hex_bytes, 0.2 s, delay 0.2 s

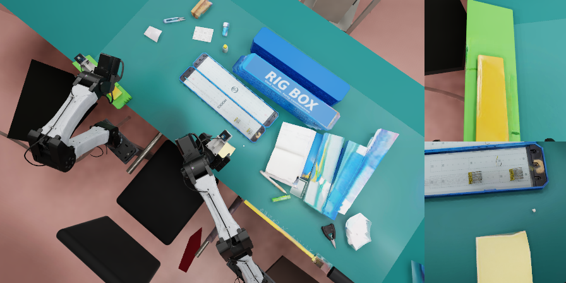R 19 959 139, 45 77 45, 69 2 -72, 93. L -450 958 412, -46 76 45, 71 1 70, 70. Camera 1091, -1 99 16, 100 1 0

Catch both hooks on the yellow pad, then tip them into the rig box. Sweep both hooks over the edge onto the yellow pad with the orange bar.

8047FC800800800800000800800800800800800409
